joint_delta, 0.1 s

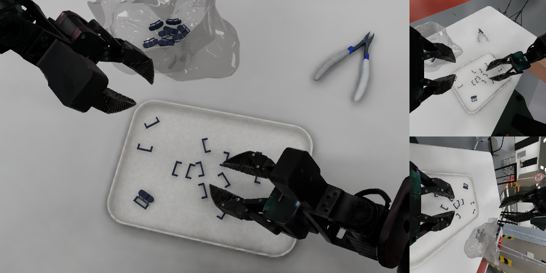R joints -37 -45 78 -103 -44 10 -2, 408 32 50, 43 75 -50, 87 -50 0, 37. L joints -72 50 -81 -82 -2 -21 -61, 505 149 156, 6 -45 -89, -66 65 -38, 36. Camera 152 -6 852, 37 8 -92, 3 -100 -7

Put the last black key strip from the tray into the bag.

R512494500471496510461500 L493490485515454421496501
